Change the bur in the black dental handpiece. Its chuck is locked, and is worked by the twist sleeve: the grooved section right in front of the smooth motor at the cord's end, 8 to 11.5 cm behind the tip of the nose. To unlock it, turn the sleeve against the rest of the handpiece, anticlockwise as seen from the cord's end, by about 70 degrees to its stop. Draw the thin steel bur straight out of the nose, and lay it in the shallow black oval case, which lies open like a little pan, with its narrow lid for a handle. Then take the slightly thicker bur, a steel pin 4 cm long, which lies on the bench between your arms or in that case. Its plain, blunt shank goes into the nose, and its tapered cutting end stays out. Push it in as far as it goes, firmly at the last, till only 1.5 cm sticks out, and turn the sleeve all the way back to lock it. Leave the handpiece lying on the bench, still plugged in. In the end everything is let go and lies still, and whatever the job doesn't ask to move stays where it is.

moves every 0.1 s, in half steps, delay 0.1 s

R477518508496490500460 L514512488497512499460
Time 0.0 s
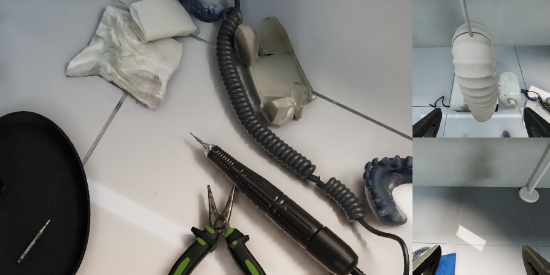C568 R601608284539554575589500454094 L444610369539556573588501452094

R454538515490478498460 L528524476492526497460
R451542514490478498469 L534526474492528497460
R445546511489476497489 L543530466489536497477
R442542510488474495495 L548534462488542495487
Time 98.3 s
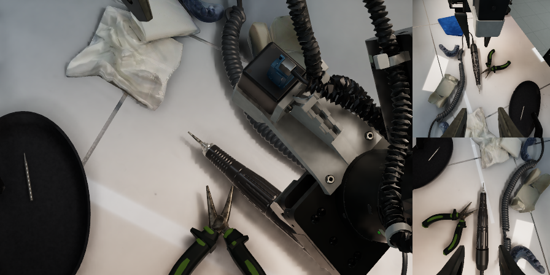C568 R521667307460585534567502574040 L498650335540564435423486438036

R502488504
R501496502
hold
hold
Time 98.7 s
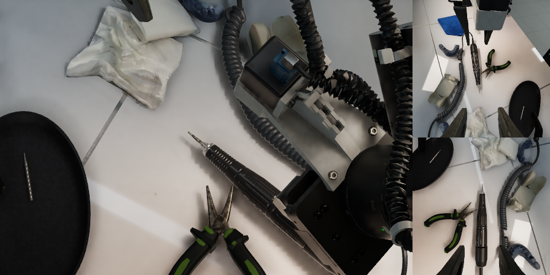C568 R521665308461585535567501574040 L498650335540564435423485438036

hold
hold
hold
hold
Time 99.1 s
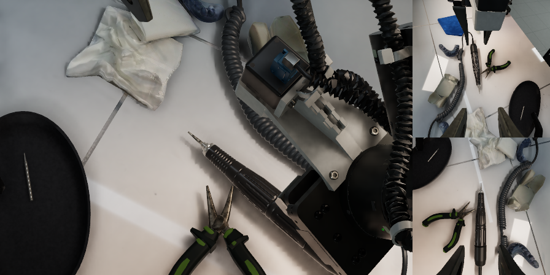C568 R522665308462586535568500573040 L498650335540564435423485438036

hold
hold
hold
hold
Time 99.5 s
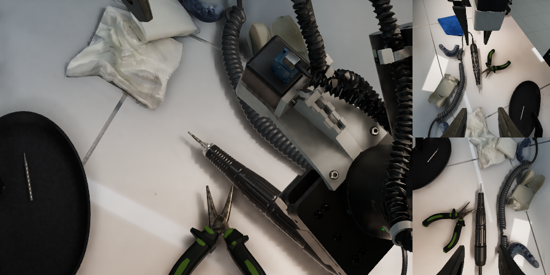C568 R522665308462586535568500573040 L498650335540564435423485438036

hold
hold
hold
hold
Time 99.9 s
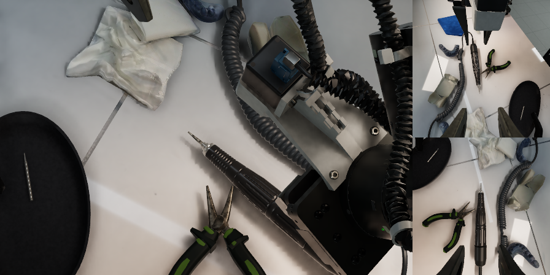C568 R522665308462586535568501573040 L498650335540564435423485438036

hold
hold
hold
hold
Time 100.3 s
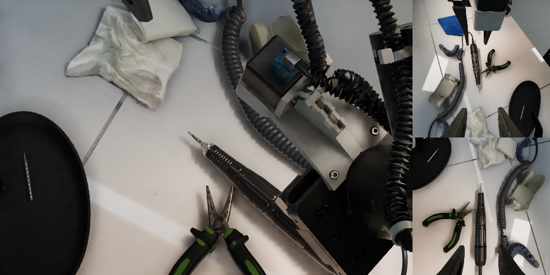C568 R522665308462586535568501573040 L498650335540564435423485438036

done
